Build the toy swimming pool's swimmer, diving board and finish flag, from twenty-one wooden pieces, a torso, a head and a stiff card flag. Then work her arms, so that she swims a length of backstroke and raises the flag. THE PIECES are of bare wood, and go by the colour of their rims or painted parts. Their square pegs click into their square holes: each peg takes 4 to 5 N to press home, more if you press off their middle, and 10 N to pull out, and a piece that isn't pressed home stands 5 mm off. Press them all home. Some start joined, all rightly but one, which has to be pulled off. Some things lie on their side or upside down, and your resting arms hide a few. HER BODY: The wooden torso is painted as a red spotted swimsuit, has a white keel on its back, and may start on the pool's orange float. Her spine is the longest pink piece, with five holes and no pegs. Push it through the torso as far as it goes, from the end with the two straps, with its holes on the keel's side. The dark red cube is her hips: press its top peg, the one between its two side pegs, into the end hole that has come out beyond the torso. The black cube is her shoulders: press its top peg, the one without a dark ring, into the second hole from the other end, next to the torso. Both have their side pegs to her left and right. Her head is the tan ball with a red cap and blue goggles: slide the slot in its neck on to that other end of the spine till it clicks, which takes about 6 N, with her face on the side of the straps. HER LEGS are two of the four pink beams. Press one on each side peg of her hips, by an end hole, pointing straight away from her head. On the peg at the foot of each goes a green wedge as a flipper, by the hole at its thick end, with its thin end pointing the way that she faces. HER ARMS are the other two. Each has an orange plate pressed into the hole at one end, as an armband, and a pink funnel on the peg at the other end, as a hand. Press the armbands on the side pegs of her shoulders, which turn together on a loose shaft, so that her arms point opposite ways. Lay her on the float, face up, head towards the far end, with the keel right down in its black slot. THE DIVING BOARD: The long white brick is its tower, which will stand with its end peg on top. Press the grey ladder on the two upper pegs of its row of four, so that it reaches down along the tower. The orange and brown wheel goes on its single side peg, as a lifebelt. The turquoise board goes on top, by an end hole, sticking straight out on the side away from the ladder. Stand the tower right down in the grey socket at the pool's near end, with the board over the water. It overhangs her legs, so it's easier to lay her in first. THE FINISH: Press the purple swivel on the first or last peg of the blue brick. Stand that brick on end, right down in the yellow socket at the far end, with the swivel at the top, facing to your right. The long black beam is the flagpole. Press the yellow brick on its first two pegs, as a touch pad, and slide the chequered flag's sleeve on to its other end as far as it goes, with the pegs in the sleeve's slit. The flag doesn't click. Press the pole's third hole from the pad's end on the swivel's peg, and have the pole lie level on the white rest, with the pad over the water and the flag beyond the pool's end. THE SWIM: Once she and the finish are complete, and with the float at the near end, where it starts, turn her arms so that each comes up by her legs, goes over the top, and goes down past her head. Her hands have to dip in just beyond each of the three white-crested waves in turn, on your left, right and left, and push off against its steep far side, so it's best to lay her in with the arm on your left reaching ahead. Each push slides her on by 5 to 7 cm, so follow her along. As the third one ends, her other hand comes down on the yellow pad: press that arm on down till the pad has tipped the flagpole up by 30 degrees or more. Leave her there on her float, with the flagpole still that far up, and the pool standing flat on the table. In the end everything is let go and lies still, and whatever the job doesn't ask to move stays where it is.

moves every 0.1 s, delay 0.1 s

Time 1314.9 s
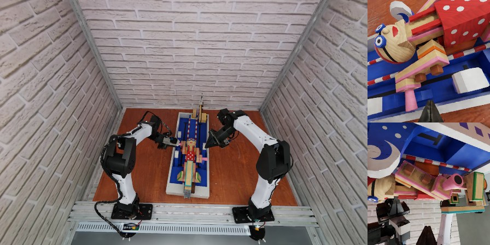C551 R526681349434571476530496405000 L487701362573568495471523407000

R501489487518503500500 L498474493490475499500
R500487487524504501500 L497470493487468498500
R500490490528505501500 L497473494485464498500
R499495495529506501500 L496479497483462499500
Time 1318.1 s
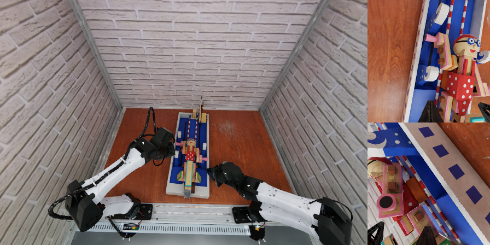C551 R528700327440557556521579443000 L482680344527587541594467510000

R497489506505502504500 L496500511504496504500
R497489506505502504500 L496499511504496503500
R497489505505502504500 L496499511504496503500
R497489506505502505500 L496499511504496503500
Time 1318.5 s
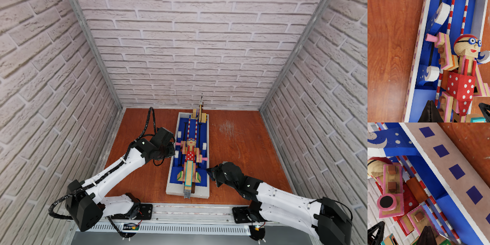C551 R528700327440557557521579443000 L481680344526587541594467511000

R497489506505502505500 L496499511504496503500
R497489506505502505500 L496499511504496503500
R498490506504502504500 L497499510504496503500
R498490505504502504500 L498498509503497502500
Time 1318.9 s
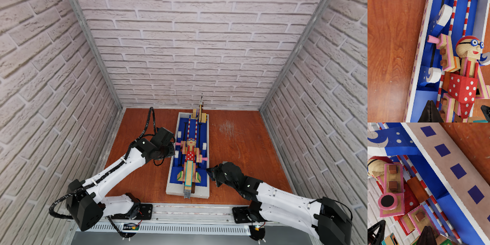C551 R528699327440556557521580443000 L480681345523588542594469512000

R498490505504502504500 L500497507503498500500
R498490505504502504500 L501496505
R498490505504502504500 L501497504
R498490505504502504500 L501497504
